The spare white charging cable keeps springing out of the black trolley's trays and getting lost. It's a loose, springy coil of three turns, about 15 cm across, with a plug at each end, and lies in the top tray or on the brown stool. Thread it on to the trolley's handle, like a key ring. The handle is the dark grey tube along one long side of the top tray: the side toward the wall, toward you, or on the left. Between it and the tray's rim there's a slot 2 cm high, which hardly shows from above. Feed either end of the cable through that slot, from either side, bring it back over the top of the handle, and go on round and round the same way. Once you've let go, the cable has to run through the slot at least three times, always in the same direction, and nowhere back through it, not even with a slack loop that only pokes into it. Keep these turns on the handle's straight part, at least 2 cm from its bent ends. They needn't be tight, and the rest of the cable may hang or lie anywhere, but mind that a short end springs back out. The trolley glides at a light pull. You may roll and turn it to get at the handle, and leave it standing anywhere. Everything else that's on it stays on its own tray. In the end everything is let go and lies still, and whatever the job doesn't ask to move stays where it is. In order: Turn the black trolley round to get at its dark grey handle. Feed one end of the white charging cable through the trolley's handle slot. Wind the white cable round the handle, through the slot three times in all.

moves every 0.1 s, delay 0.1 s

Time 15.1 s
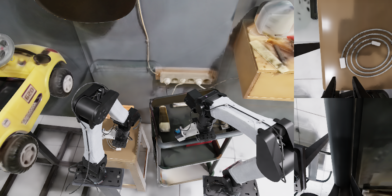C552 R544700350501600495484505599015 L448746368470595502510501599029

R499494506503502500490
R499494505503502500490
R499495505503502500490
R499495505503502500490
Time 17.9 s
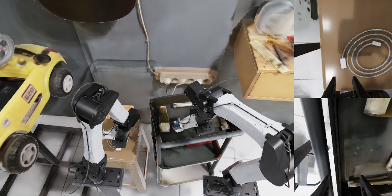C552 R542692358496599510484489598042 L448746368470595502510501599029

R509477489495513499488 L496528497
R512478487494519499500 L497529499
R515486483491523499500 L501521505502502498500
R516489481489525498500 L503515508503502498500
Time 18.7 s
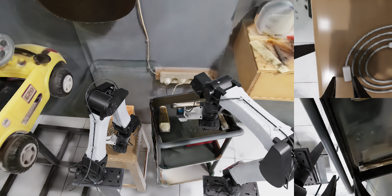C552 R547680355500600505518495598030 L447758367470595502511501599029

R505496488494512500500 L499503501
R505496489494512500500
R505495489494513500500
R505494489494513500500
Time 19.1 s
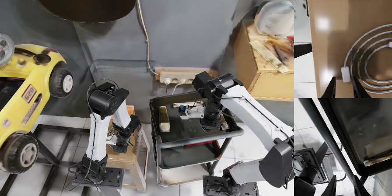C552 R549678353501600502529497596030 L448758367470595503511500599029

R504496490494511500500 L498501499
R503499491495507500500 L498501499
R501501492495505501500
R501502493496503501500
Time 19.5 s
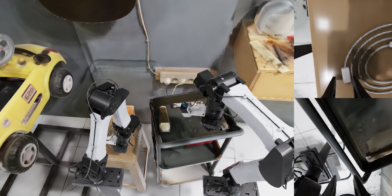C552 R550677352501600501536499593030 L447759367470595503512501599029

R500502494496502501500
R500502495496502501500
R500502495497502500500
R500502497
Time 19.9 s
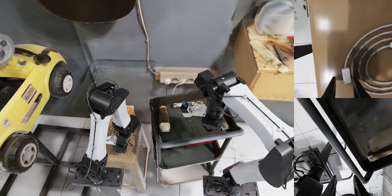C552 R550677351500600499537501593030 L447759367470595503513501599029

R500502498
R499502499
R500502499
R500502500
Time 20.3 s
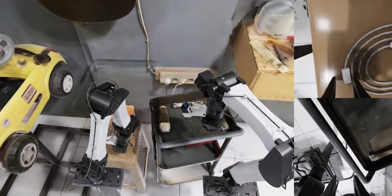C552 R550677351500600498538501592030 L447759367470595503513501599029

hold
hold
hold
hold
hold
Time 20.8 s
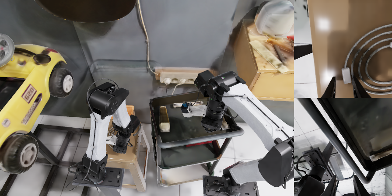C552 R550677351501600498538502592030 L447759367470595503513501599029

hold
hold
L500501500
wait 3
L498506501
L498508501
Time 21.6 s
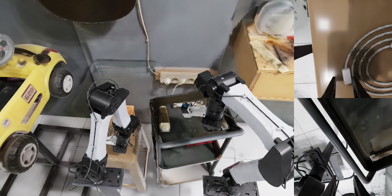C552 R550677351501600497538502592030 L447759367470595503512501599029

L497508501
L499506502
L500503503
L500502503
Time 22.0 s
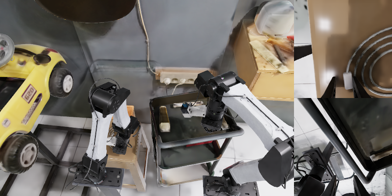C552 R550677351501600497538502592030 L446761366470595501512502599029

L501501503501501500472
L501500503501501500472
L501500500499501500488
L500500500499501500489
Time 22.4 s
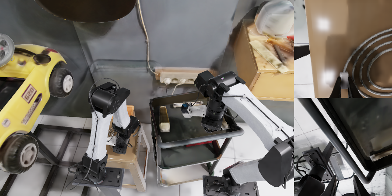C552 R550677351501600497538502592030 L446761367470595503512501599013

L500500500499501500489
hold
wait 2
L501499500
L500500500
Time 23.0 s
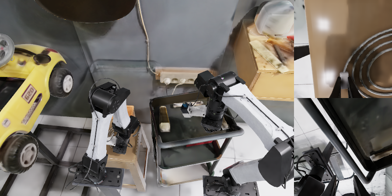C552 R550677351501600498538502592030 L446761367470595503512501599013

hold
hold
hold
hold
hold
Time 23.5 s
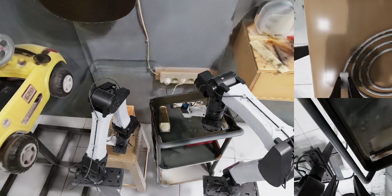C552 R550677351501600498538502592030 L446761367470595503513501599012

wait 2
R503499500500506500500 L500485500500501500490
R506498500501513500500 L500470500500503500490
R507498500501514500500 L501466501500503500490
R509497500502518500500 L501460501500505499490
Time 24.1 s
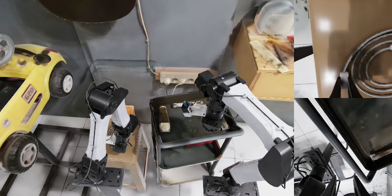C552 R551677351501600498545502589030 L447755369471596504514500599013

R510496499503520500500 L498459495497506500490
R509496499503519501500 L497464494496506501490
R509495499503518501500 L497461496497508500490
R509495499503518501500 L496460498497510499490
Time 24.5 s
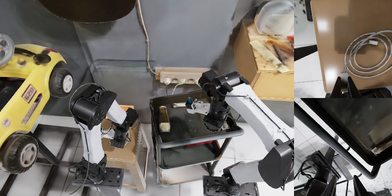C552 R553677352500600499559501581030 L447744368471596505520501598013

R509495499503518500500 L497454502498512498490
R507496498503514500500 L499464503499510498490
R507496499503515500500 L500464503499511498490
R508496499502516501500 L499463501498512497490
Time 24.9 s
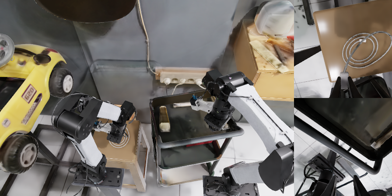C552 R555677352500600500570500572030 L447732370474596507529501596013

R509495499503518501500 L499454504500513496490
R507496499503514501500 L501462506501511496490
R507495498503514501500 L501463504500512497490
R508496499503516501500 L500463502499513498490
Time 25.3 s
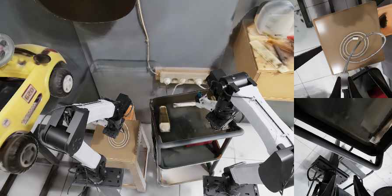C552 R557676352500600502579499561030 L446721371478597510539500592013

R509496499503518501500 L500454506501515497490
R507496499503514500500 L501462507503512496490
R506495499503514500500 L501462506502512497490
R507495500503515501500 L501461504501513497490
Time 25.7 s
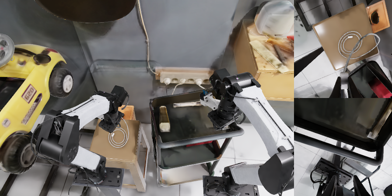C552 R559676352500600503587499550030 L446709373482598512550498587013

R509495500503518501500 L502453507503514496490
R508495499503515501500 L502461507504512496490
R507495499503514501500 L502461505504512497490
R507495499503515501500 L502460504504513497490
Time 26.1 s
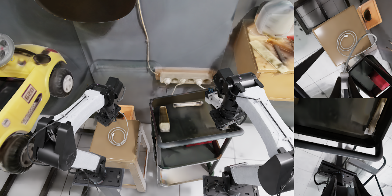C552 R562675352500600504593499537030 L446698374486598515559497581013

R509495499503517501500 L502452508506514496490
R507495499503514501500 L502460508507512496490
R507495499503515501500 L503460506507512496490
R507495499503516501500 L504459505507513497490
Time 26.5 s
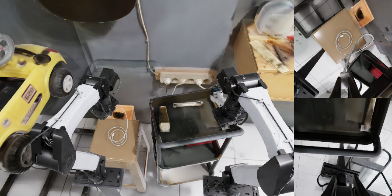C552 R564675352500600505597499524030 L446687376490598518568493573013

R508495499504518501500 L505450508510514496490
R507495499504514501500 L504459508510511496490
R507495499504514501500 L504459506511512496490
R508496499503515501500 L505458505511512496490
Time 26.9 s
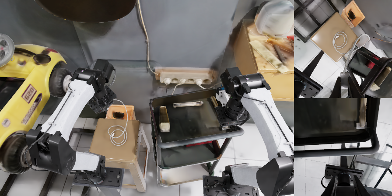C552 R566674352500600507599499510030 L447675377494597524575488565013

R509496499503517501500 L507449508514514496490
R507496498502514501500 L507457507513511496490
R506496498503515501500 L507457506514511496490
R507495499503516501500 L507456505515511497490
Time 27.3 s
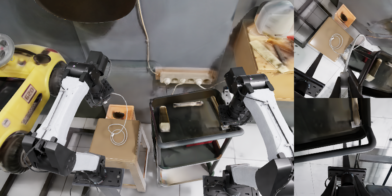C552 R568674352500600508600500496030 L448664378500595531582482555013

R509495499504518502500 L508448508518512496490
R510495499504519502500 L509443508521513496490
R509495500504520502500 L510443507521513496490
R507495500504519502500 L509444507521513497490
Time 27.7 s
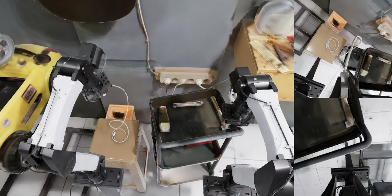C552 R571673352501600509598501479030 L450650379506590543587474543013

R507495501504519502500 L510444507521513497490
R508494501505520503500 L510444507522513498490
R508494501505520503500 L510445508521512498490
R508494502505520503500 L511445508522512498490
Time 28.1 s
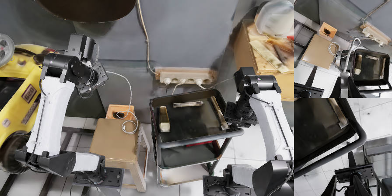C552 R574673351501599510592503461030 L451636380512582556590468528013

R507494502505519503500 L512444509522512499490
R507493503506519503500 L512444508522512499490
R504493503506514502500 L512441508523511499490
R502494504505508502500 L512442507523511500490
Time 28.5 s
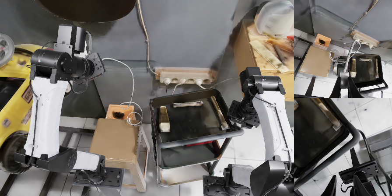C552 R576673351502599511584504446030 L453622382517573566593465515013

R500494503505504501500 L512444506522511500490
R500495504504503501500 L509456505519508499490
R500495504504502501500 L509460504517507499490
R500495504504502501500 L509463504516507499490
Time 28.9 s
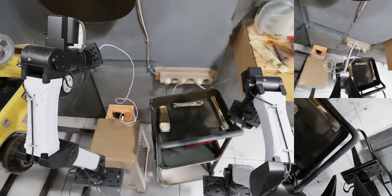C552 R576672351501599512583506444030 L454613383520565573594466504013

R500495503504501500500 L509459504517506498490
R500495502503501500500 L508462503516506498490
R500496502 L507466502515505498490
R500497502 L507469502514505498490
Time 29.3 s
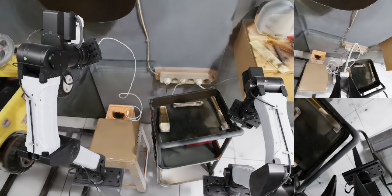C552 R576672352501599514582507443030 L455606384523560577594467498013

R500498502 L507471502513504498490
L507470502513504498490
L507470502513504497490
L506471502513504497490
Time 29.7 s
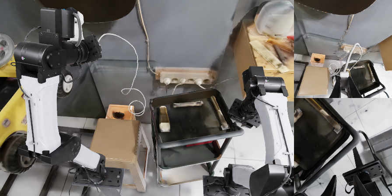C552 R576671352501599515582508443030 L456603384524557579595468495013

L505474501512503497490
L505476501511503497490
L505477501510503497490
L505478501510502497490
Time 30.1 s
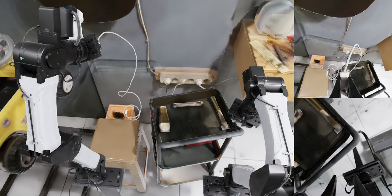C552 R576671352501599515582508443030 L456602384524556579595468493013

L504478501510502497490
L504479501510502497490
L503479501510502496490
L503480501509501497490
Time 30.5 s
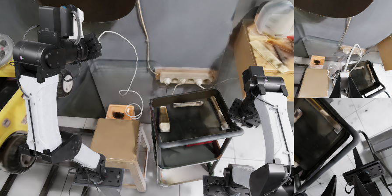C552 R576671352501599515582508443030 L457601384525554580594468492013

L502484501508501497490
L501490502505500498490
L501496503
L501501503
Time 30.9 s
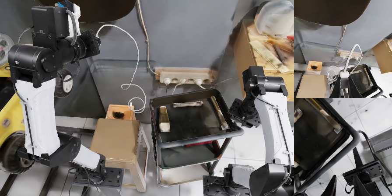C552 R576671352501599515582508443030 L457596384528547584593466488013

L501504503
L500505503
L500505502
L500504502
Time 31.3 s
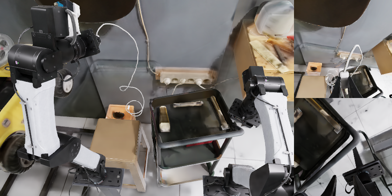C552 R576671352501599515582508443030 L457596384528547584593466488013

L500503501
hold
hold
hold
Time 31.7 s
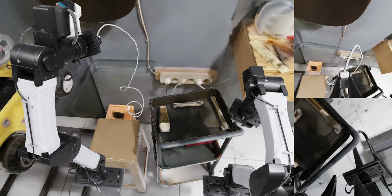C552 R576671352501599515582508443030 L458597385527548583594467488013

hold
hold
hold
hold
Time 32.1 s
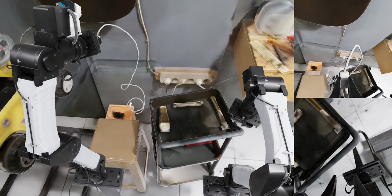C552 R576671352501599515582508443030 L458597385528548583594467488013

hold
hold
hold
hold
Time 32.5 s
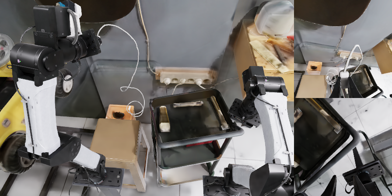C552 R576671352501599515582508443030 L458597385528548583593466488013

hold
hold
hold
hold
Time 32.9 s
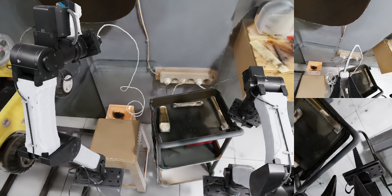C552 R576671352501599515582508443030 L458597384528548583593466488013

hold
hold
hold
hold
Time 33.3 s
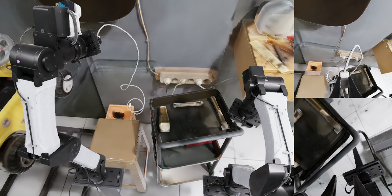C552 R576671352501599515582508443030 L458597384528548583593466488013

hold
hold
hold
hold
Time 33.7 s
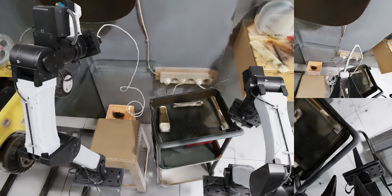C552 R576671352501599515582508443030 L458597384528548583593466488013

hold
hold
hold
hold
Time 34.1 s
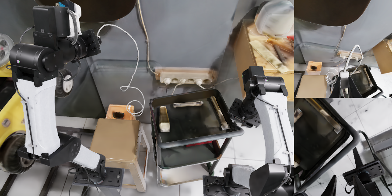C552 R576671352501599515582508443030 L458597384528548583593466488013

hold
hold
hold
hold
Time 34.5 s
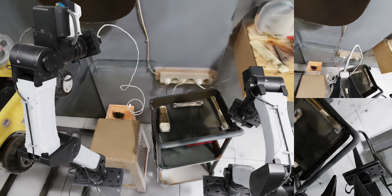C552 R576671352501599515582508443030 L458597384528548583593466488013

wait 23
L506486494506503497490
L511473489512506493490
L510470488513506492490
L515462486516507489490
L520457485517508487490
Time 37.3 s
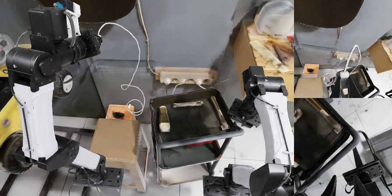C552 R576671352501599515582508443030 L460592381534540585591463481013

L520464490514507489490
L524471492508507487490
L530478493503508486490
L527482494501507487490
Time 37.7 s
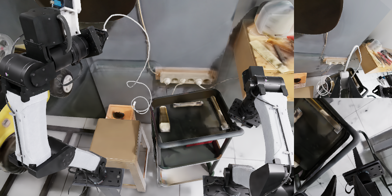C552 R576671352501599515582508443030 L470585375549529582583455466013

L529483493499507486490
L532486494497507485490
L529487494497507486490
L531488495497507485490
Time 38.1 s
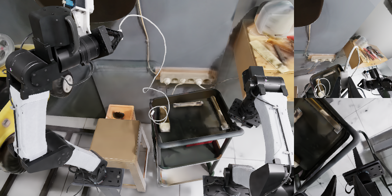C552 R576671352501599515582508443030 L481584371562527573572445459013

L535491496495508485490
L532490494496508486490
L533489494497508485490
L537491494496508485490
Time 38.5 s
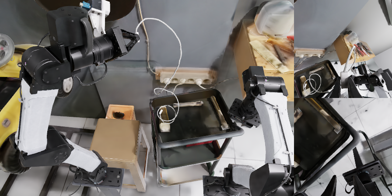C552 R576671352501599515582508443030 L491585370571526566563435458013

L533492495497507487490
L534493496497506488490
L536495497496506489490
L533497498497506491490
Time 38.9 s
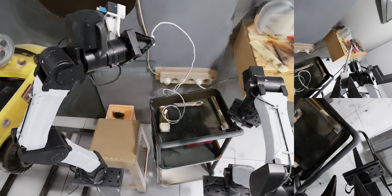C552 R576671352501599515582508443030 L503588367578525557554428457013

L534501500496505493490
L536505500495505494490
L532503499496504495490
L533509501496503497490
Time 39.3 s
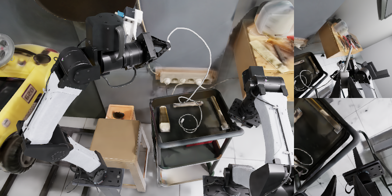C552 R576671352501599515582508443030 L513592367582527551551424459013

L533513501496503499490
L528511501497502499490
L524519504498499503490
L519525505500496507490
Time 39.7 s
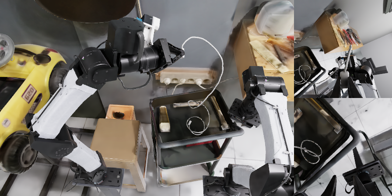C552 R576671352501599515582508443030 L522599366583533546552423461013

L515525506501494509490
L511531509503491513490
L506537512504488517490
L501533511504489515490
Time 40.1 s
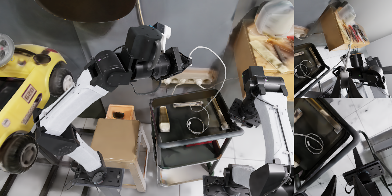C552 R576671352501599515582508443030 L527609366577541549561430464013

L499536512505488517490
L497540513506487519490
L498534511505489517490
L498538512504489519490
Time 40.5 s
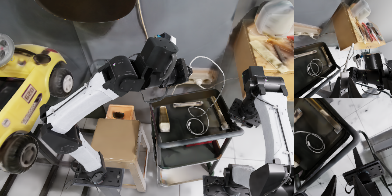C552 R576671352501599515582508443030 L528620367565552556574441468013

L497540513504488519490
L496539511504489518490
L496543511502489518490
L495544513501489517490
